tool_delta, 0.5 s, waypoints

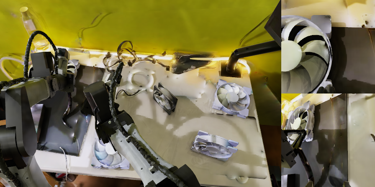R -154 661 380, -40 60 69, 78 62 -9, 34. L -273 712 498, 8 75 65, 99 1 -14, 8. Camera 754, 0 85 52, 100 0 0

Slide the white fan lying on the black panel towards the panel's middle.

R502501500500500500499 L463513495498490498499
